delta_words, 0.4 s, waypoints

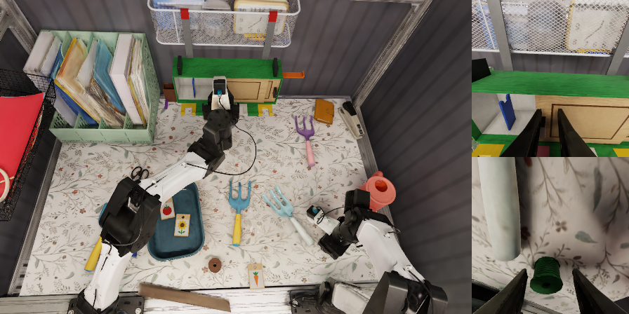R 348 885 170, 0 100 1, 71 0 71, 63. L -11 639 561, -4 -4 100, 100 -4 4, 26. Camera 908, 5 89 46, 100 -5 0

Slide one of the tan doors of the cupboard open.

R left 2 down 8 near 5 tipnear 2 close 1 L right 14 down 23 tipnear 2 cw 1 tipleft 2 open 1
